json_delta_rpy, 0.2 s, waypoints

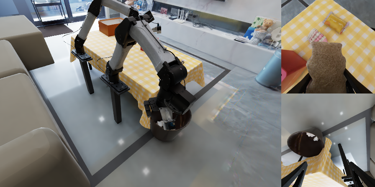R -4 -597 63, 8 13 -99, -87 49 0, 94. L 424 -138 126, 40 -42 -81, -72 -70 0, 62. Camera -350 -814 553, 52 51 -68, 74 -68 5

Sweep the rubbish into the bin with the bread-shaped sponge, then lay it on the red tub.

{"right": {"position": {"x": 0.0, "y": 0.0, "z": -0.1}}, "left": {"position": {"x": 24.2, "y": 37.8, "z": 27.2}, "rotation": {"roll": -1.3, "pitch": -1.4, "yaw": 7.5}, "grip": 0.50}}
